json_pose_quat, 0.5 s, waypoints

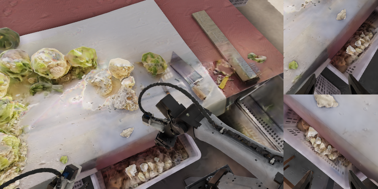R 252 -107 90, 7 30 -95, 60 -77 -20, 61. L 231 223 128, 41 -49 -77, -77 -64 0, 57. Camera 160 26 746, 41 -19 -89, -41 -91 1
{"right": {"position": [0.252, -0.107, 0.090], "rotation": [0.135, -0.938, -0.311, -0.080], "gripper": 0.061}, "left": {"position": [0.231, 0.223, 0.128], "rotation": [0.144, 0.851, -0.399, 0.309], "gripper": 0.057}}

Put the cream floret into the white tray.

{"right": {"position": [0.335, -0.108, 0.111], "rotation": [0.163, -0.965, -0.162, -0.128], "gripper": 0.068}}
